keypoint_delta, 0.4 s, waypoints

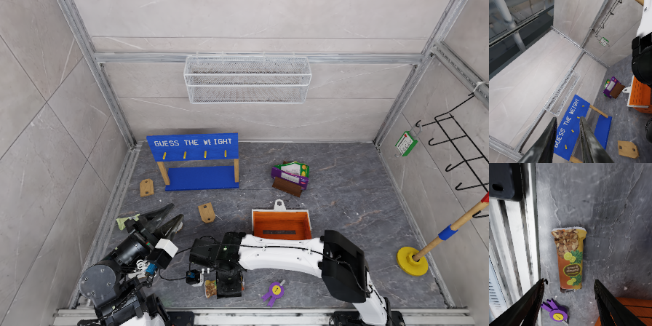R -46 835 228, -8 100 -2, -11 1 99, 66. L -158 528 291, 69 -17 70, 48 83 -27, 30. Camera 891, 1 77 64, 100 -1 0

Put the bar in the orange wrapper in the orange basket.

R501524501499499496493499504 L500500500497496502501503499
